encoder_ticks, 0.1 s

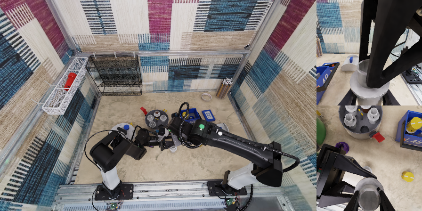R joints 61 85 83 -66 20 37, 216 -44 214, 46 14 -88, 33 -94 2, 30. L joints -39 102 29 78 51 -3, 218 -39 170, 0 -100 5, -100 0 0, 37. Camera -113 60 882, 63 -1 -78, -3 -100 -1
2743,3013,2991,1302,2280,2471,30,1602,3211,2375,2934,2627,2016,37

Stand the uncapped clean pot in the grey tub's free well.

2742,3014,2994,1298,2275,2472,15,1602,3211,2375,2934,2627,2016,64
